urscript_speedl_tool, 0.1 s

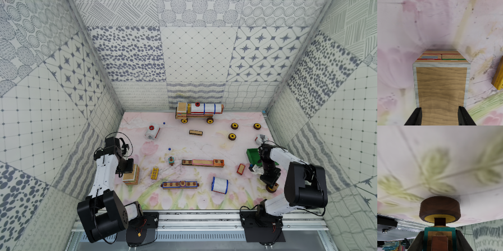R 456 844 274, 35 87 -34, 69 0 72, 31. L -323 785 328, -2 99 15, 100 1 8, 40. Camera 894, 0 78 63, 100 0 0

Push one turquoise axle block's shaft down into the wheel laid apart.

speedl(in_tool([0.002, 0.002, 0.000, 0.00, 0.00, 0.00]), a=5) # right
rq_move(255) # right
speedl(in_tool([0.000, 0.000, 0.000, 0.00, 0.00, 0.00]), a=5) # left
rq_move(137) # left
